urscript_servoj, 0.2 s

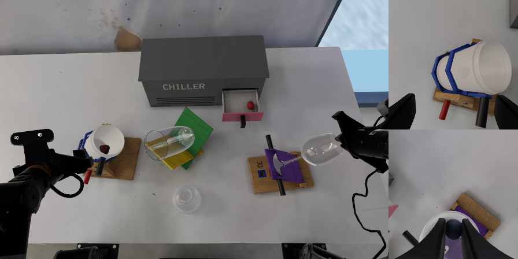R joints -20 71 -62 13 63 25, 277 -366 230, 45 2 -89, -70 -62 -36, 14. L joints 6 49 -48 1 54 -1, 233 321 254, 63 11 -77, 13 -99 -4, 76. Camera 6 -18 852, 44 4 -90, 1 -100 -4
servoj([-0.3473, 1.2430, -1.0871, 0.2352, 1.1000, 0.4363]) # right
rq_move(219) # right
servoj([0.1070, 0.8515, -0.8448, 0.0183, 0.9495, -0.0255]) # left
rq_move(62) # left

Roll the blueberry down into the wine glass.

servoj([-0.2932, 1.2656, -1.0759, 0.1866, 1.1012, 0.4917]) # right
rq_move(225) # right
